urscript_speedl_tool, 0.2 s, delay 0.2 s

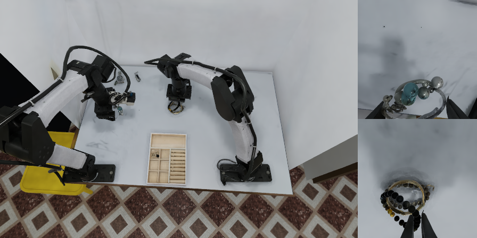R 2 814 502, 1 100 -1, 100 -2 -10, 8. L -263 740 416, 10 99 0, 12 -1 -99, 68. Camera 872, 0 89 46, 100 0 0

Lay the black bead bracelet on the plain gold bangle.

speedl(in_tool([0.001, 0.018, 0.025, 0.00, 0.00, 0.00]), a=5) # right
rq_move(247) # right
speedl(in_tool([0.000, 0.000, 0.000, 0.00, 0.00, 0.00]), a=5) # left
rq_move(81) # left
